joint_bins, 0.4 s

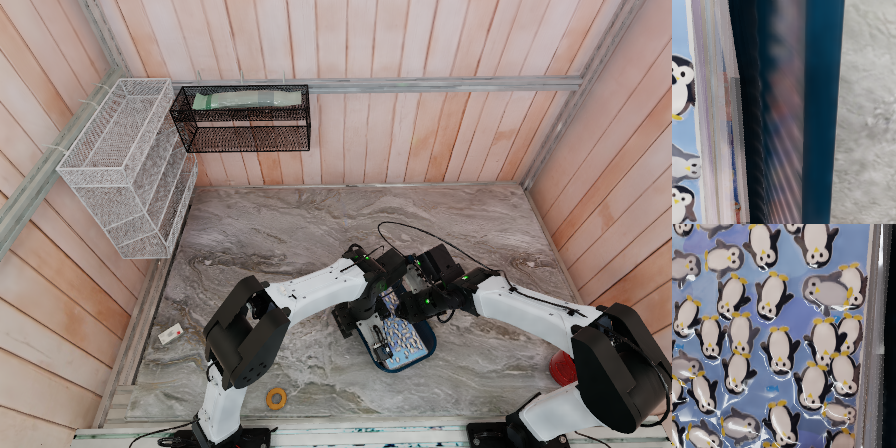R joints 30 87 50 -28 -18 15, 264 -91 75, 19 46 -87, 37 -85 -38, 12. L joints -52 113 87 -62 1 104, 235 7 70, 0 -3 -100, -41 91 -3, 70. Camera -108 68 874, 63 -1 -78, -2 -100 -1

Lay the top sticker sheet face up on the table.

130 121 141 106 136 127 86 128 125 137 117 128 127 189
